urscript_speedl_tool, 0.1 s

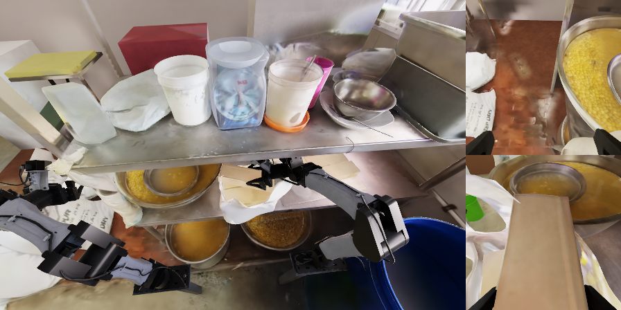R 56 619 414, -91 40 12, 14 1 99, 76. L -590 521 321, -7 54 84, 99 -2 10, 92. Camera 827, -2 76 65, 100 2 0

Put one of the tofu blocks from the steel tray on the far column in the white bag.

speedl(in_tool([0.004, 0.001, 0.003, 0.00, 0.00, 0.00]), a=5) # right
rq_move(52) # right
speedl(in_tool([0.000, 0.000, 0.000, 0.00, 0.00, 0.00]), a=5) # left
rq_move(0) # left
